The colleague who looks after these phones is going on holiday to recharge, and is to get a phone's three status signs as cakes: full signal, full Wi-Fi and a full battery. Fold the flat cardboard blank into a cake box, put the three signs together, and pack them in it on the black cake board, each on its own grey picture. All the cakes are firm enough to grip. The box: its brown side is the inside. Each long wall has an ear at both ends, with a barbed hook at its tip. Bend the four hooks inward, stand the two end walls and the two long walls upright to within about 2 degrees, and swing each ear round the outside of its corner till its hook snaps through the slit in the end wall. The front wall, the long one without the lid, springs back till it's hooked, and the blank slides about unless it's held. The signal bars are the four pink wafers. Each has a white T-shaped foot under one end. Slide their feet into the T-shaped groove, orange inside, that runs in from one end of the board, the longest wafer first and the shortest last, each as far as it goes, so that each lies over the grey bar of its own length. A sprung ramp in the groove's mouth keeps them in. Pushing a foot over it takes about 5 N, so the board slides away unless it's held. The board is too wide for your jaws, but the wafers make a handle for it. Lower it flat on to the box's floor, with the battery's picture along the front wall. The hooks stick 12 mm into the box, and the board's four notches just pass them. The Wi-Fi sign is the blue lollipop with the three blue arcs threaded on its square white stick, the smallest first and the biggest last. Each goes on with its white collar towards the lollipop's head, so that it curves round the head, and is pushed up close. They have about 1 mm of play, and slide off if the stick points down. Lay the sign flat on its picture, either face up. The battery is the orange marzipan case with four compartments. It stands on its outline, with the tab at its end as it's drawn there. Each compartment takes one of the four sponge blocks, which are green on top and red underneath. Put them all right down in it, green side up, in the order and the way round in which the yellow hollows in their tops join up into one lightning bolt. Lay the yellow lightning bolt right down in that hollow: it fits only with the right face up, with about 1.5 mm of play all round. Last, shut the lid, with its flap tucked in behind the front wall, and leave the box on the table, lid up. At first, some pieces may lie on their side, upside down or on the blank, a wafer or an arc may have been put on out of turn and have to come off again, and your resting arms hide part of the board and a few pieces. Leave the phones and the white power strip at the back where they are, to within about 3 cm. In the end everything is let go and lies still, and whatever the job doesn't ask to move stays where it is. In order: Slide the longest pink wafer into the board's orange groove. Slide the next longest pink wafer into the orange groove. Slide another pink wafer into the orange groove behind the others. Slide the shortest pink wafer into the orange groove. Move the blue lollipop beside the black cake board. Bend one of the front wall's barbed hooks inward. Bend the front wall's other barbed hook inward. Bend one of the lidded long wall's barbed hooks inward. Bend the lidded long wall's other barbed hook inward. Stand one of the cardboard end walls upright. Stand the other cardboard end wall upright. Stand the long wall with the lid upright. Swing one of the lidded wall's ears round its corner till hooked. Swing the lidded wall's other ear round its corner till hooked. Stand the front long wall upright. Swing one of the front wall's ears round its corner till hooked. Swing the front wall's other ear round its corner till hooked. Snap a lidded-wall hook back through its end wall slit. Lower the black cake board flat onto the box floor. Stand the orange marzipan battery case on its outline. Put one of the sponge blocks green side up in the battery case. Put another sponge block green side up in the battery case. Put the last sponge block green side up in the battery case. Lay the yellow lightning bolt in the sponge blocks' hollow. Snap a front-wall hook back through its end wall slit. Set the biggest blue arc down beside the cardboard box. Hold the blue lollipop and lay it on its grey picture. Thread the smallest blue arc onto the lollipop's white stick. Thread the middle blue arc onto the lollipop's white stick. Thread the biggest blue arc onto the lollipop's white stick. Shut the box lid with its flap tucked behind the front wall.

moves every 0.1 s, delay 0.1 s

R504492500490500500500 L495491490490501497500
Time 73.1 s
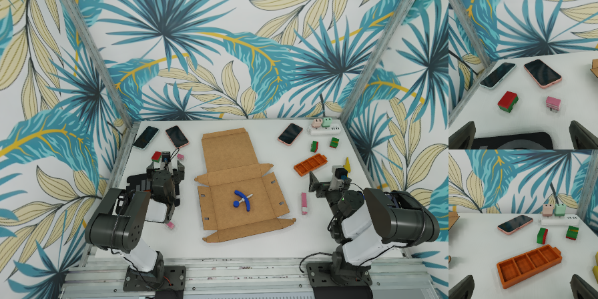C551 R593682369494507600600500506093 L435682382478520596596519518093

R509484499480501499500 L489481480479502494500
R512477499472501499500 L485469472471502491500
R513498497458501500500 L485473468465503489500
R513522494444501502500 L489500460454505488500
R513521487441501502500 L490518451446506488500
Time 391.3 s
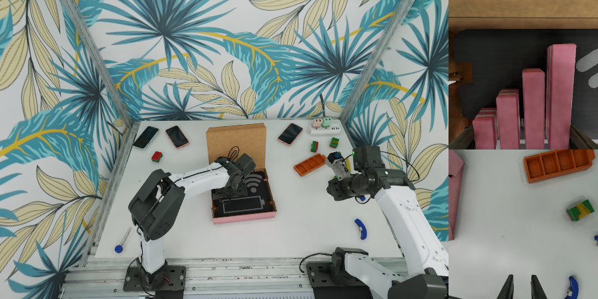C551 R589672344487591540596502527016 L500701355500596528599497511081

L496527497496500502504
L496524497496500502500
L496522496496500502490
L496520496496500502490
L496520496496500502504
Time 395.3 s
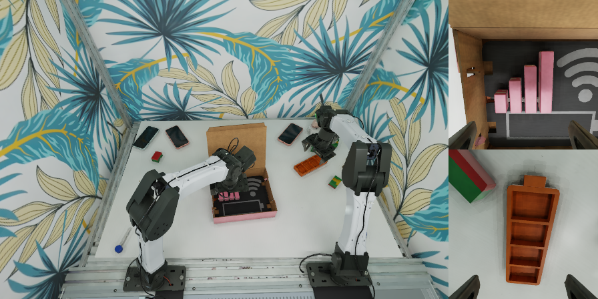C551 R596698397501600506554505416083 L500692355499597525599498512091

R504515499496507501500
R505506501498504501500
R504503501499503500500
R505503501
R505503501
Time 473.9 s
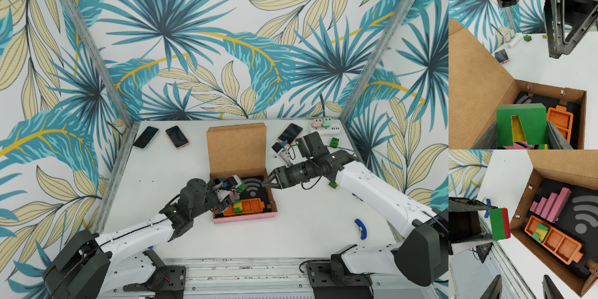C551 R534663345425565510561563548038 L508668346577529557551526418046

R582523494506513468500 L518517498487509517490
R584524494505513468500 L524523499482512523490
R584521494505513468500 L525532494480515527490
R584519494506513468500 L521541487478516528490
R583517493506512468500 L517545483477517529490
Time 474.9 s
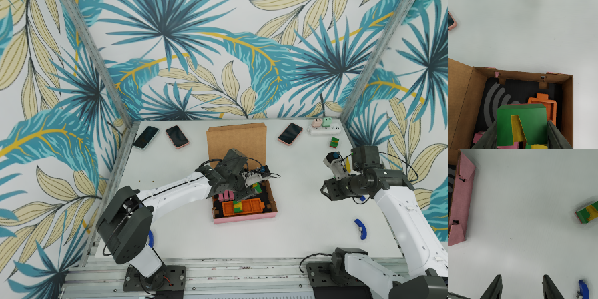C551 R587672344483590541596506527038 L525679350562575523523511403046

R508500500500500495500 L500545480485511516490
R506500500500500496500 L495537480488508511490
R506500500500500497500 L495524483491506507490
R505500500 L497511486494505504490
R503500500 L498508487495505503490
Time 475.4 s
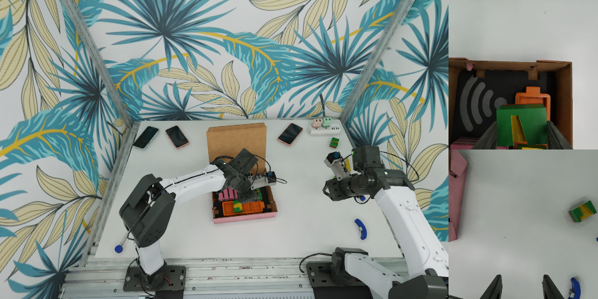C551 R588672344486590541596502528038 L526689348552585511516503401046

L498508488495505503490
L498508488495505503490
L499507490495504502490
L500505493496503502490
L501503497
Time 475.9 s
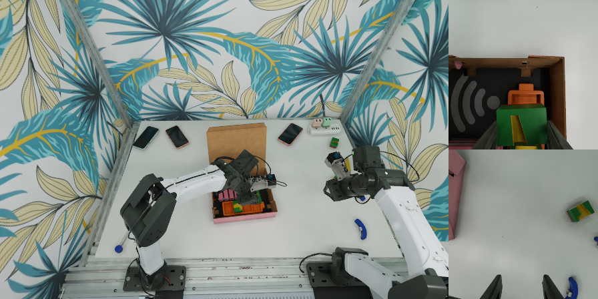C551 R589672344487590541596501528038 L526691346550586506512500401046

L501500499
hold
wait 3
L501502501500500498490
L502505501499502498490
L502512502
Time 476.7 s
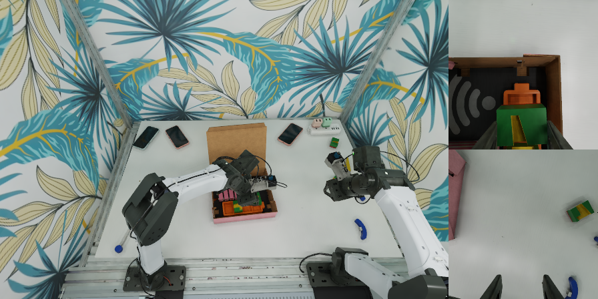C551 R589672344487590541596501528038 L526691345550587503510498401046

L501519502
L500523502
L498526500
L498523501
L498520501
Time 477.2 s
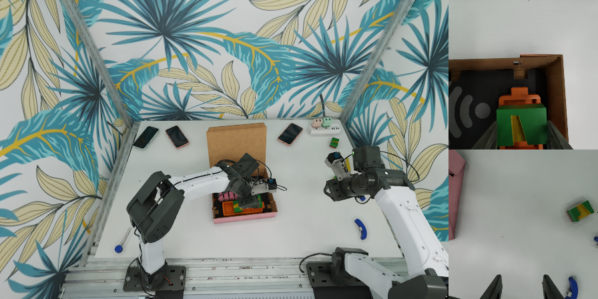C551 R589672344487590541596501528038 L527697344551586501508497400046

L498513502
L498509501
L498507501
L497507500
L496508500
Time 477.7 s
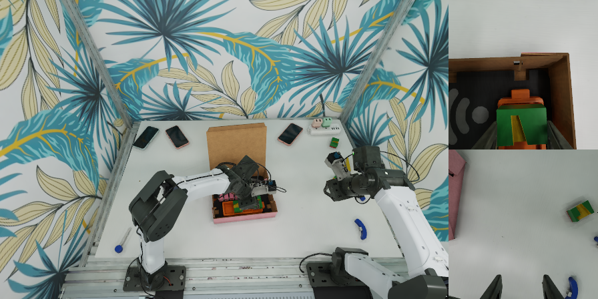C551 R589672344487590541596501528038 L528699345551586502508498400046

L496508499
L496507499
L497504501
L498501502
L499500502
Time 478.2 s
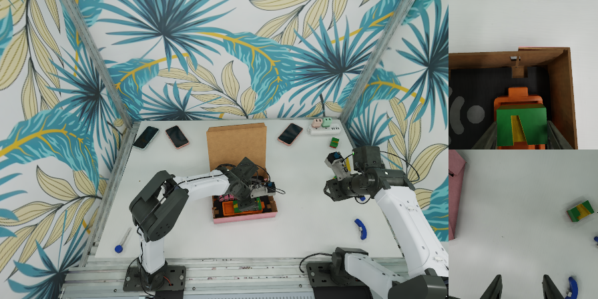C551 R589672344487590541596501528038 L527701344551586501508497400046

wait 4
L499500500
L499500501501499502490
L499502501
L499504501
L499507501
L500509501
L500511502
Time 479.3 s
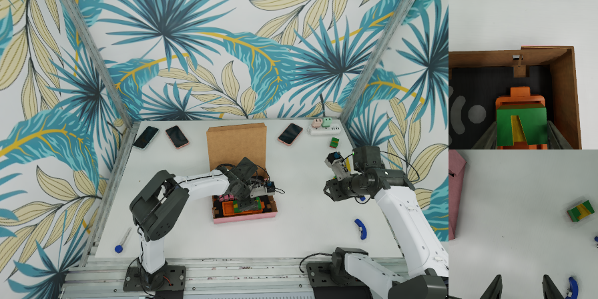C551 R589672344487590541596501528038 L527701345551586502508497400046

L500512502
L500509501
L500505501
L499503501
L499503501
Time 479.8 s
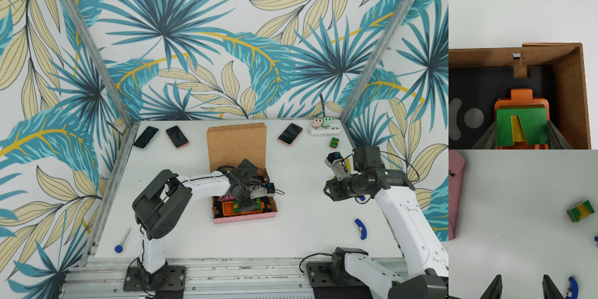C551 R589672344487590541596501528038 L527704345551586502508497400046

L499503501
L499503501
L499503501
L498503502
L498503502
L498502501
L499502501
L498502501
L498502501
R511504520501496497500 L499502501500500501514
R521509539501491494500 L499502500500500501507
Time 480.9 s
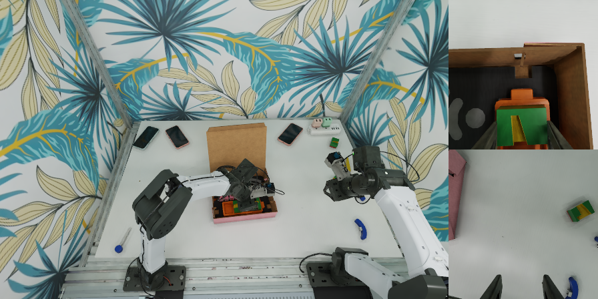C551 R589672344487590541596501528038 L527704345551586503508498400047

R530511556503487492505 L499502500
R532513564505483491505 L501498497
R531510565507481490506 L501490497
R531503566510480490500 L501483497
R531504567510480489500 L500468498
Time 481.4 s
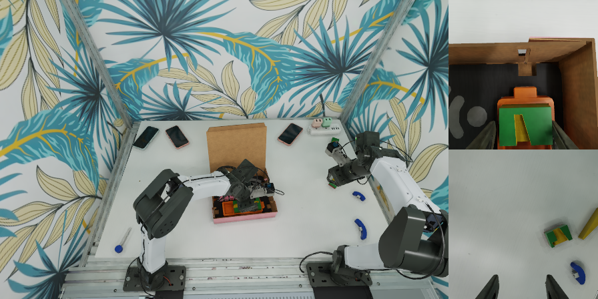C551 R601680364489593536592496539045 L526705346549587504510499400053

R532508565508481489500 L501453499
R531510563506481489505 L503455500500501497500
R531510562506481490505 L505460500501501495500
R530510558505482490505 L504471499501501495500
R528511554504482491500 L503478498501501496500
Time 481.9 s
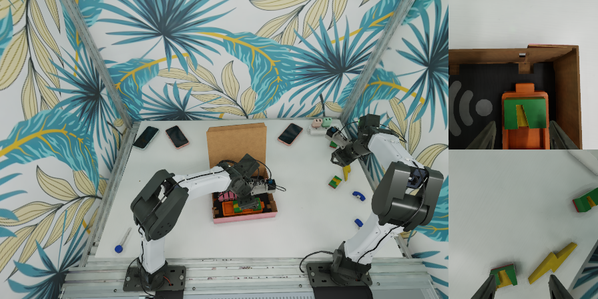C551 R614684389492591540581483556051 L526699346546589502510497401053

R525511549503484491500 L505477499501501495500
R523512545502485492500 L506477500502501495500
R520513538500486493500 L506478501502501494500
R518513533499487494500 L506482501502501495500
R516514528498488495505 L504490499500501497500
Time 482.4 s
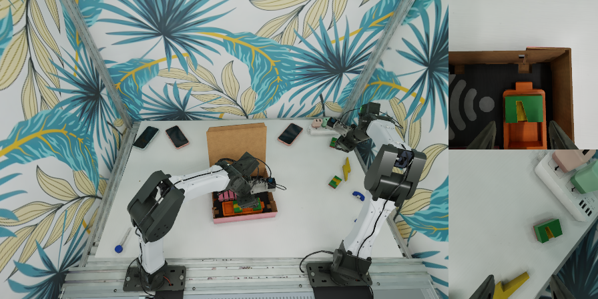C551 R625687411494590544568471568053 L526695346548588503510498400053

R514515524498489496505 L503498498
R512515521497490496500 L501501498
R510515518497491497500 L500503498
R508515515497492497500 L500503499
R507516512496493498500 L500503500
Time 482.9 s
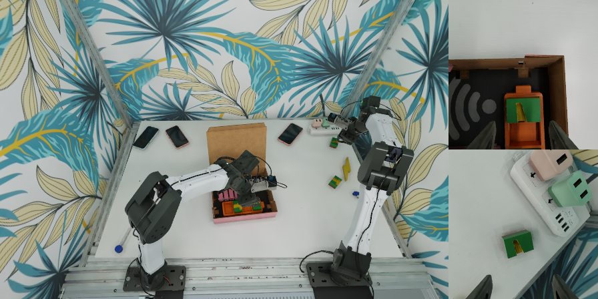C551 R632690423496589546558465574058 L526693346550587503509498400053

R505525507496494499500 L500503500
R503534503496496500500 L500503500
R500532497495497501500 L500503500
R499524498496498501500 L500503500
R498517499 L500503500
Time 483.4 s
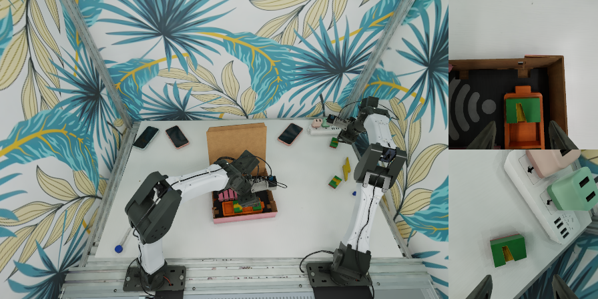C551 R634695427495590544553465577058 L527693346550587503509498400053

R498513499 L500503500
R498511499 L500502500
R498511499 L500502500
R498511499 L500502500
R498510499 L500502500
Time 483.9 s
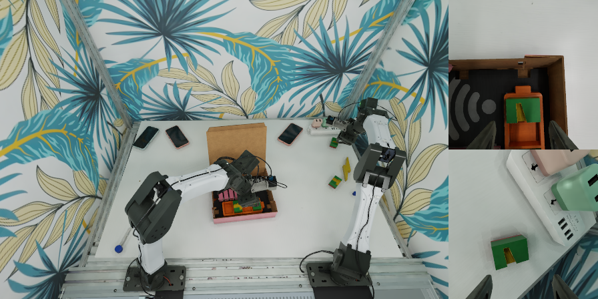C551 R634696427495590544553465578058 L527693346550587503509498400053

R498508499
R498505499
R499502499
hold
hold
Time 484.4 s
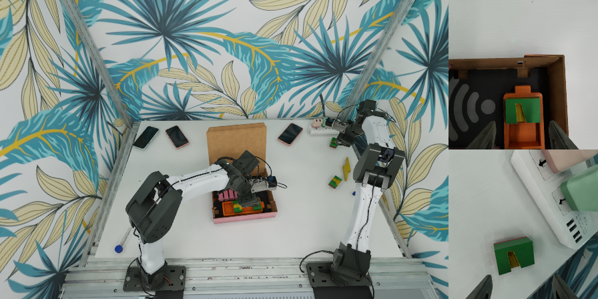C551 R634699426494591542553467578058 L527693346550587502509498400053

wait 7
R498506502
R497514504
R497519504
R499519505
R499518506
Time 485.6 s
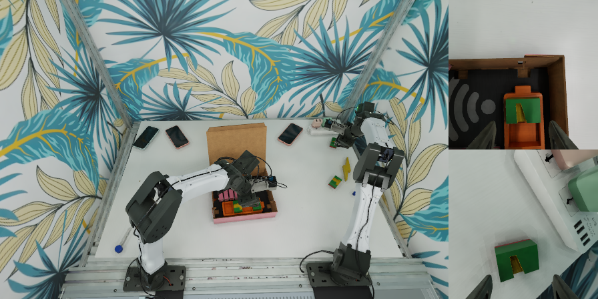C551 R634702426494591542553467578058 L527693346550587502509498400053

R499517506
R498513504
R498509503
R498506502
R497505501
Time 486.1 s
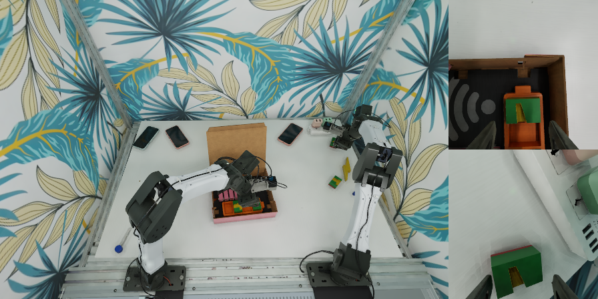C551 R634706428494590543552466578058 L527693346550587502509498400053

R497506501
R497506501
R498505500
R499504500
hold
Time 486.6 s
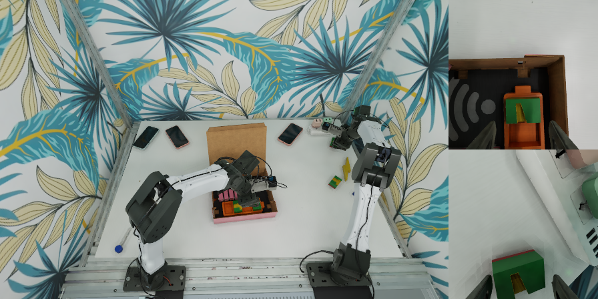C551 R633707428494590542552467579058 L527693346550587502509498400053

hold
hold
R501500500500500500481 L494489501500497500500
R501500499500500499480 L488479501500495500500
R501500500500500499489 L467476500500487500500
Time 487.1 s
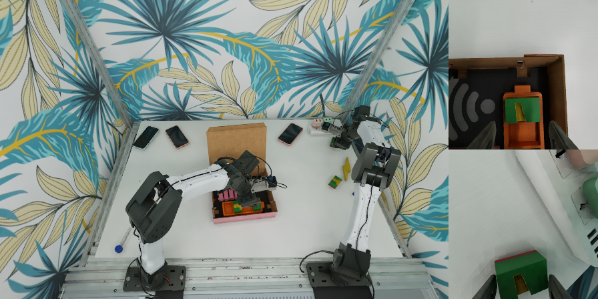C551 R633707428494590542553467578049 L526693345549587502509497400053

R501500499500500499491 L449473500501479500500
R501487498500500500491 L428475500500471500500
R500475498500500500491 L418481500499467502500
R495470495499499500490 L414486500498464503500
R492466494 L413489497497463504500
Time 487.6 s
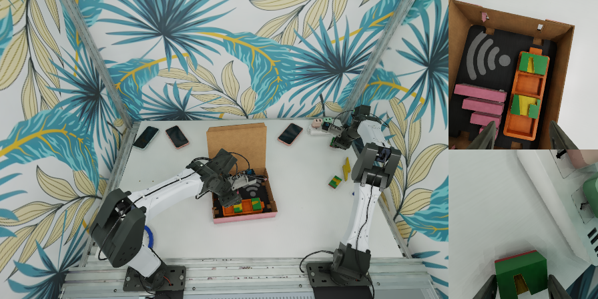C551 R633706428494591542553468578048 L505684344547587515536497407053

R482472488499497499490 L411490496497463504500
R474473483500496499490 L410491494497463504500
R465468480501494499490 L409492492496463504500
R463462482504494499490 L410494490495464504500
R459462482504493499490 L411494488495465504500
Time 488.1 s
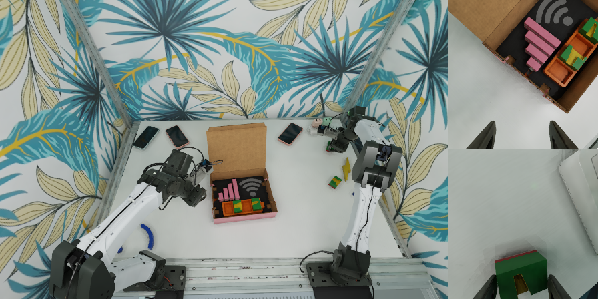C551 R624706419490594533550475583048 L470677345533588535576498435053

R455464480504493499490 L413495486494466504500
R448465474503492499490 L425497485494471503500
R442465470503491499490 L437495487496477503500
R438465466502491500490 L464494491498488502500
R436466466502491500490 L485494494500497501500
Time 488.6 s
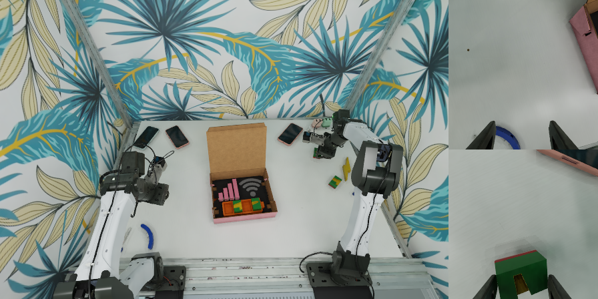C551 R602701406486595527539480590048 L438674342512591540597497476053

R436468464501491501490 L498497496
R436471462501492501490 L500498497
R436472460500492501490 L501498498
R436473458499492501490 L501497499
R436474458498493502490 L501497499
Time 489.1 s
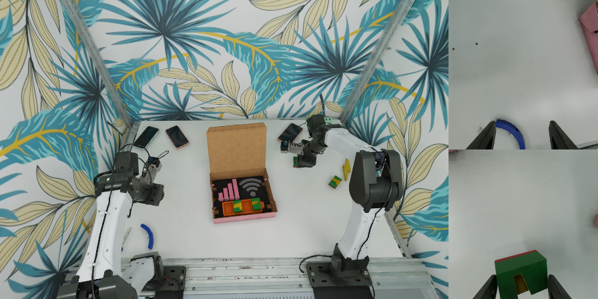C551 R573695389481596521524484596048 L436674341511591539597498477053

R437476457497493502490 L500497500
R438477455496494502490 L500498500
R439477454496494502490
R439477453496494502490
R439477453495494502490
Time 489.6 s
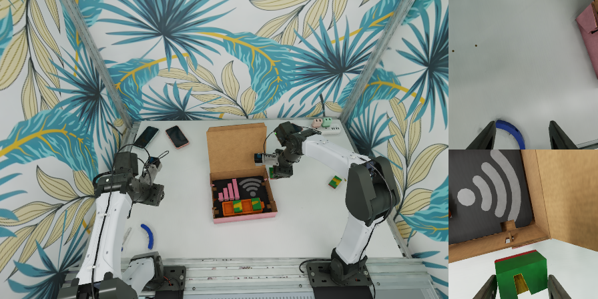C551 R547691374478597513511489599048 L436673340512591540597498475053

R439476454495494502490
R437473457496494502490
R436474460496494503490
R436480459495494502490
R444487461494495501490
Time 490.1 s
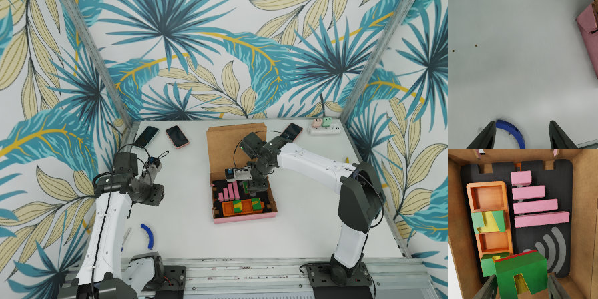C551 R519685354475597504496495600048 L436673340512591540597498476053

R450489464494496501490
R469505478495499501490
R485520489497501502490
R496517497498502502490
R498509501499502502490
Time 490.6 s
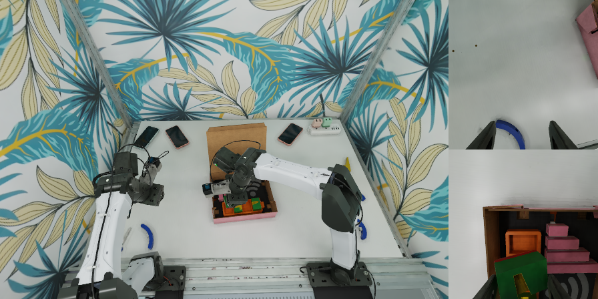C551 R501689341477597496488501599048 L436673340512591540597498476053

R495496504500501504490
R495492504500501504490
R497492502500500503490
R498492502500500503490
R498492502
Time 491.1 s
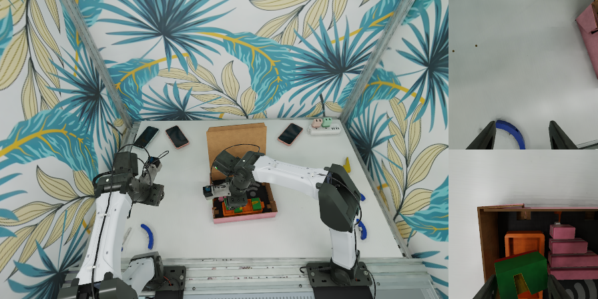C551 R501692341476597496489501599048 L436673340512591540597498476053

R498493502
R497493501
R497493501
R498493501
R498494501
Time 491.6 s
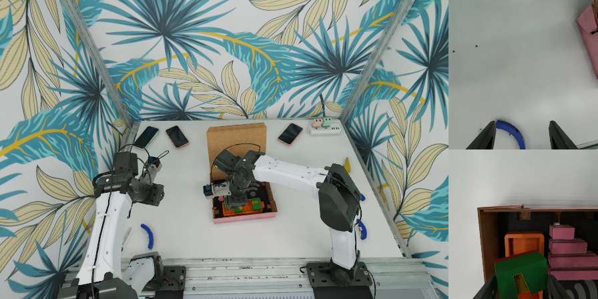C551 R501692341475597495489502599048 L436673341512591540597498476053

R499495500
R500496500
R500496500
R500497500
R500497500
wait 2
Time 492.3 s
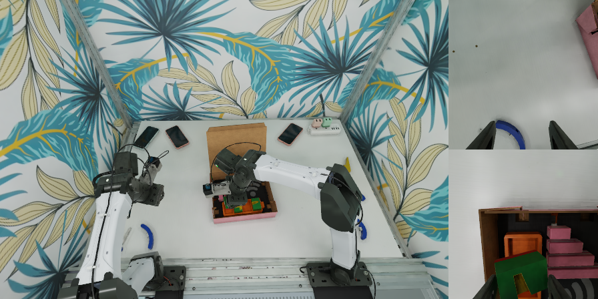C551 R500690341474596496489501599048 L436673341512591540597498476053

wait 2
R500501500502501500490
R500501501505502500490
R501501501507502501490
R503504500508503500490
R502507498508503499490
R501509499508503499490
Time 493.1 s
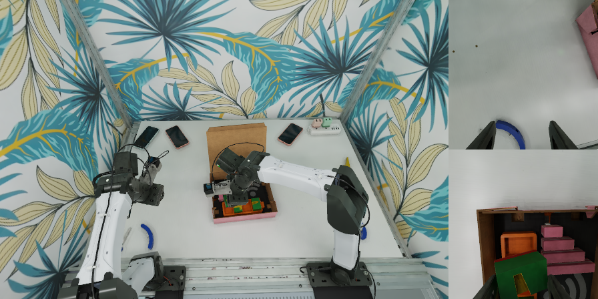C551 R501688342471596501490496599048 L436673341512591540597498476053

R500509500508504499490
R501509501508504499490
R501507502509505500490
R501507502509504500490
R501506502509504500490
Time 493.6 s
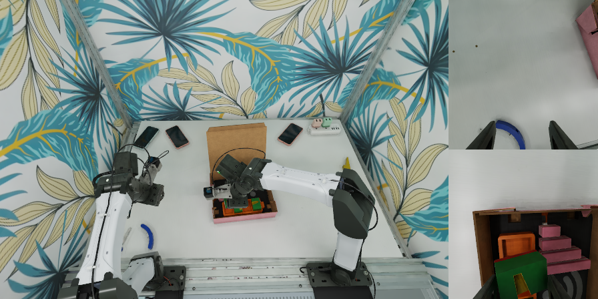C551 R501689341471595511492486599048 L436673341512591540597498476053

R500506502509504500490
R500507502509505500490
R501508502509505500490
R501507502510505500490
R501507503510505500490
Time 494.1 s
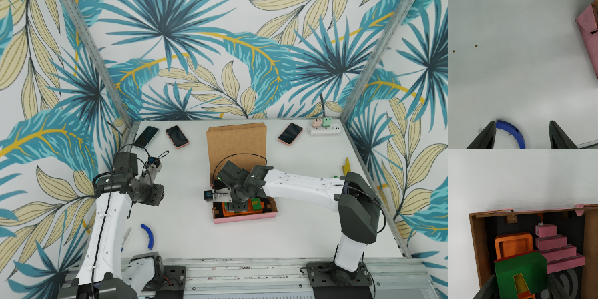C551 R500690341470593520495477597048 L436673341512591540597498476053

R500510503509504500490
R500513504508504500490
R501521504506504500490
R501527503504504500490
R500526503503503500490
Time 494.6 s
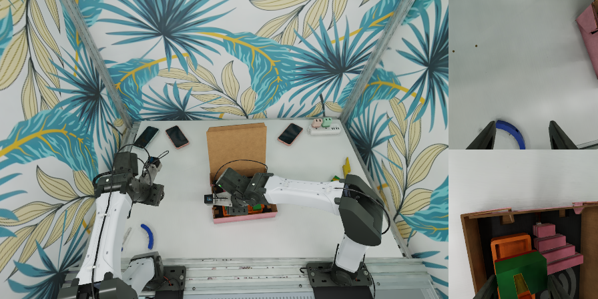C551 R501693341470591528497470595048 L436673341512591540597498476053

R499524503502502500490
R499520503
R500519502501502498490
R502519501501502497490
R503519500500502496490
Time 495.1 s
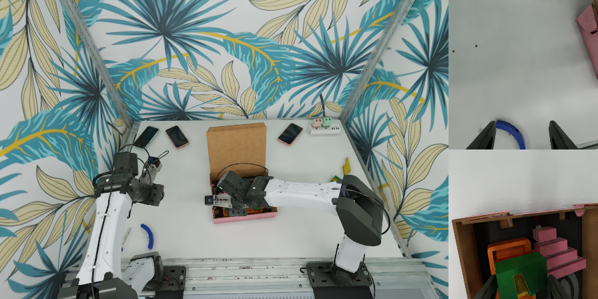C551 R500695342467589530498468595048 L436673341512591540597498476053

R504520499500502496490
R504520499500502496490
R504517499500502496490
R502510499
hold
